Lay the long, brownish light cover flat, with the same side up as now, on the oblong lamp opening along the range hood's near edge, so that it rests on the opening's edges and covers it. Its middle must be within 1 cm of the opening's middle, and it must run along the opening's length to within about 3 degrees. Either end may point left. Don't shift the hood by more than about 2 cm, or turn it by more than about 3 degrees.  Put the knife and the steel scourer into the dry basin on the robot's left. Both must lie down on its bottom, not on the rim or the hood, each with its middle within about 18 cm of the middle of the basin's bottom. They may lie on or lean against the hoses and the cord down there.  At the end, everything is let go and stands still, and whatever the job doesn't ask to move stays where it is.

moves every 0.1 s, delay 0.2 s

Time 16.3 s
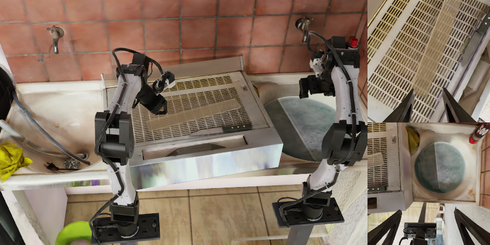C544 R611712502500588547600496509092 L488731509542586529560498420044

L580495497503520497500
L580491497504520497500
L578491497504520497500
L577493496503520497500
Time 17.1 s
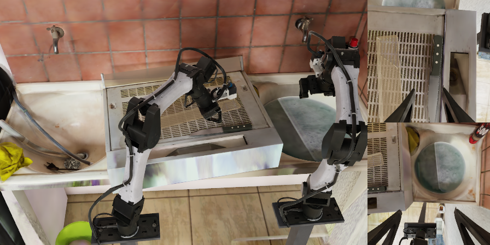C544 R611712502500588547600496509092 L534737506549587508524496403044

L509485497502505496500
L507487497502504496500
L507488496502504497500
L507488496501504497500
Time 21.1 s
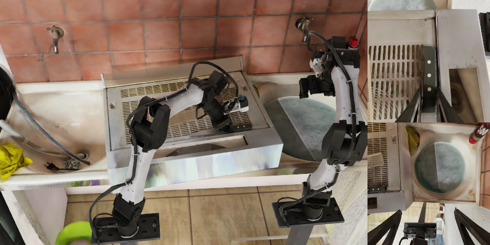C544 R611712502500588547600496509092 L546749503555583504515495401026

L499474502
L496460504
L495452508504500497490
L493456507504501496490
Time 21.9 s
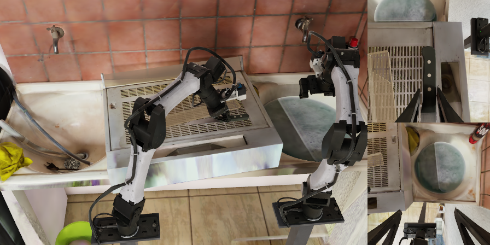C544 R611712502500588547600496509092 L541734503553585504516495401026

L502493503501501497490
L502493503501501497490
L503493503501501497490
L503494502501501497490
L502496501
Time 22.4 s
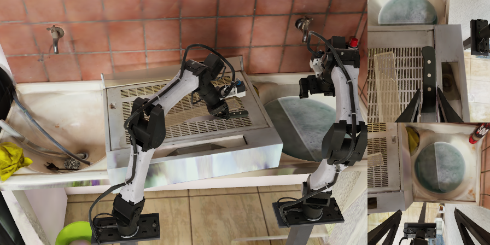C544 R611712502500588547600496509092 L541732503553584506516496401026

L502499500
hold
hold
hold
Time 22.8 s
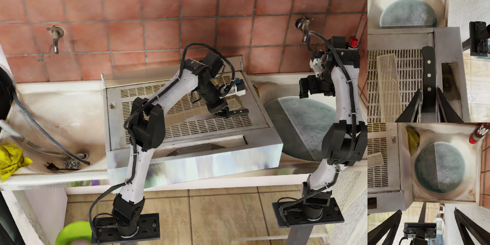C544 R611712502500588547600496509092 L541731504555583506515496401026

hold
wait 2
L482499502500494501490
L464498503499488501490
L437497503498478502490
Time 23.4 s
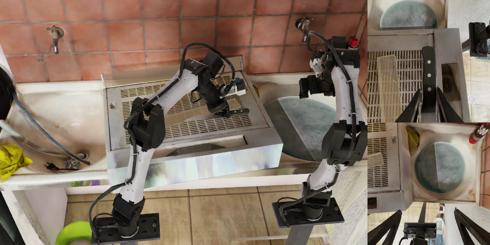C544 R611712502500588547600496509092 L541731504556583506516497401026

L421493503499471502490
L414492502499467502490
L413495502499466503490
L414500503497465504490
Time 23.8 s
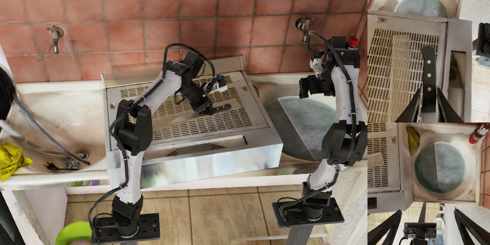C544 R611712502500588547600496509092 L519728507554582520539497408026

L414503503496465504490
L413504503496465504490
L413504501496465503490
L413505499495465503490
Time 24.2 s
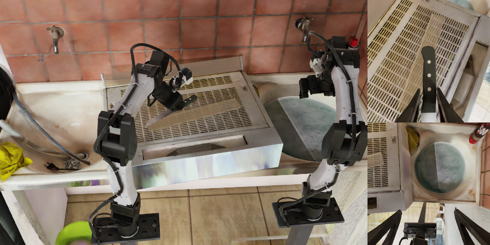C544 R611712502500588547600496509092 L490725511543582537569497427026

L414506497495465503490
L414508497494464502490
L415508496494464502490
L415508496494464502490
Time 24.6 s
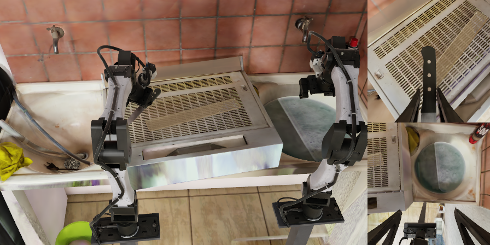C544 R611712502500588547600496509092 L460724515526583549590497457026

L415506498495463501490
L415505500495462501490
L414506503495461501490
L413507503494460500490
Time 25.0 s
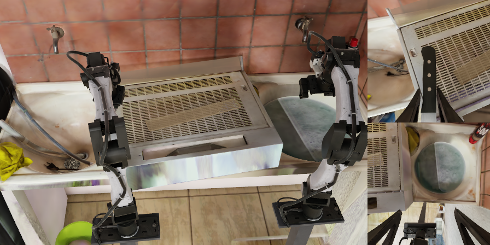C544 R611712502500588547600496509092 L432724515506584554600497493026

L412506502495459500490
L412508500495458500490
L413510499495457500490
L418522498495456499490
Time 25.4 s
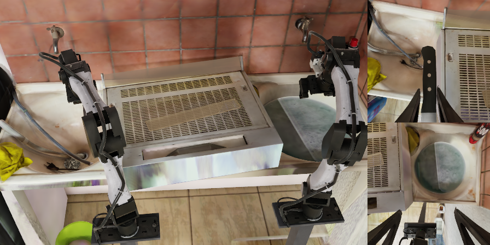C544 R611712502500588547600496509092 L403724518487585551595496531026

L423534497495455499490
L437553496495455499490
L447566496495456500490
L467579492495460500490
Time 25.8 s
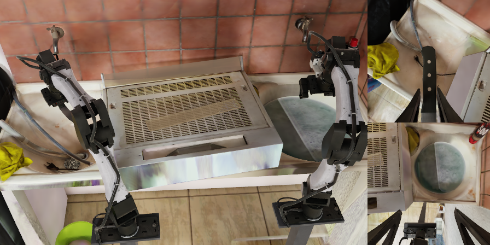C544 R611712502500589547600496509092 L378733519470587540575496566026

L482593486493463498490
L493600482492465497490
L498600483492467498490
L503598485493469498490
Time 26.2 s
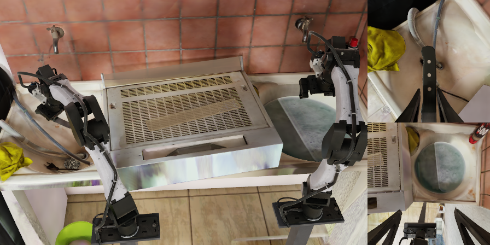C544 R611712502500589547600496509092 L368752520460587530551494586026

L504596485493470499490
L503593484493472500490
L503590483493475501490
L503584483493481501490
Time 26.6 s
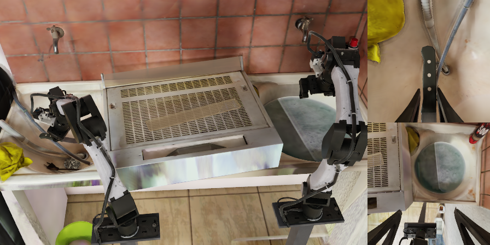C544 R611712502500589547600496509092 L368781519457589517527495596026

L502579483493487502490
L502569483493491502490
L504561482492494502490
L504550482492495502490
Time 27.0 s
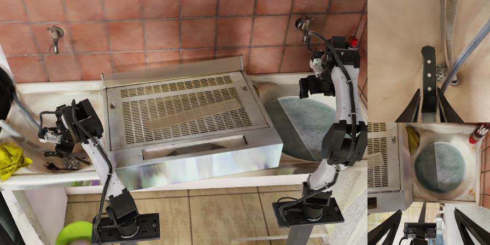C544 R611712502500589547600496509092 L367805519456589511512494599026

L503542483492496502490
L502528484493496503520
L501517486494496503520
L500509489495496504512
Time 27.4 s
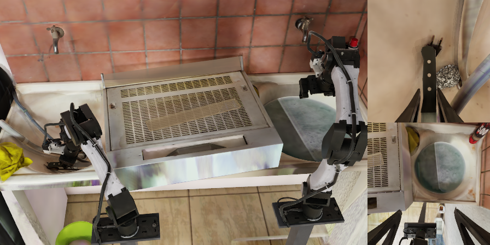C544 R611712502500589547600496509092 L368820517457590508511497599032

L501508488495496503500
L501508488495497503500
L501509488494497503500
L502509489495497503500
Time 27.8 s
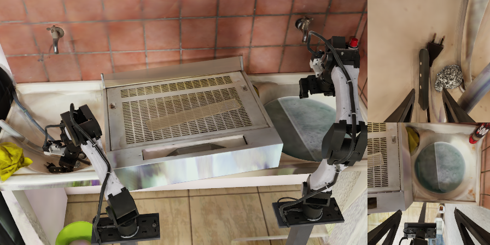C544 R611712502500589547600496509092 L367820517456589507510496599045

L503509490495498501500
L504506493497499500500
L503504495
L503503496
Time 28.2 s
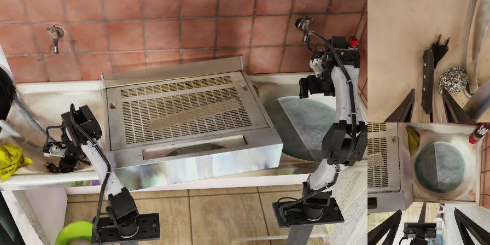C544 R611712502500589547600496509092 L367822515453588504507500600045

L503503497
L503502498
L502502499
L502501499
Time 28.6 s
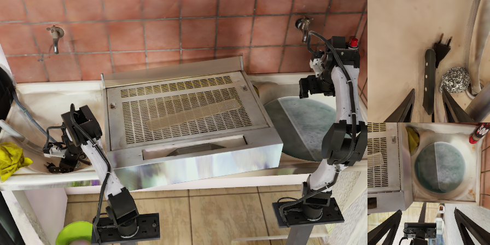C544 R611712502500589547600496509092 L367822514453588503507501600045

hold
hold
hold
hold
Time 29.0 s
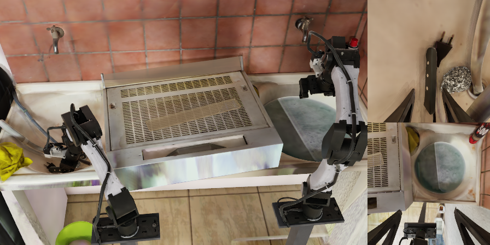C544 R611712502500589547600496509092 L368822514454589502507501600045

L500486501
L501471501
L501447503
L498422509505501503500
L496401514507504505500
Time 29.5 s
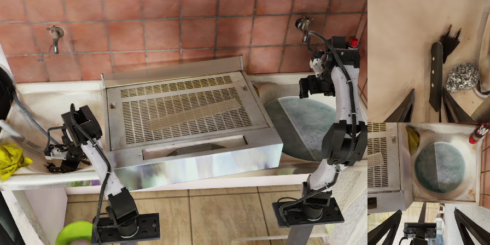C544 R611712502500589547600496509092 L370822510457590497508507599045

L495394516509507505500
L498396512507512505500
L500399510506516504500
L501400510506519503500
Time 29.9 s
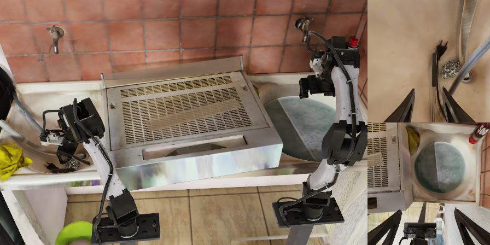C544 R611712502500589547600496509092 L371794511456590500511506599045

L501398512507520503500
L498393516509521504500
L498389515509521504500
L506391514509524505500
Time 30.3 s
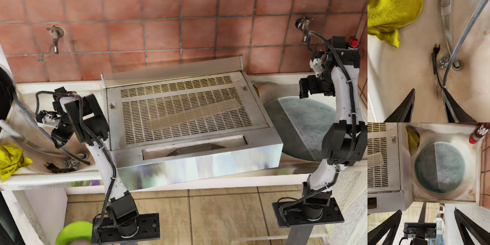C544 R611712502500589547600496509092 L374770511458591506527507596045

L514393513510527505500
L530405512510534504507
L542415512511539504507
L557434513510543503510
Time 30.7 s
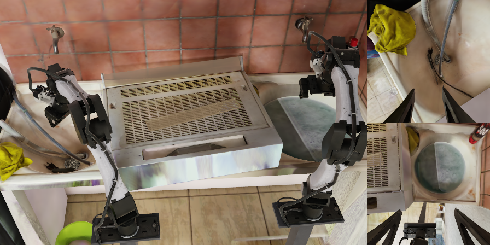C544 R611712502500589547600496509092 L377747513460591515545505589046

L565447514510545503506
L570465510508546502509
L571479508506546501506
L572485508506546501509
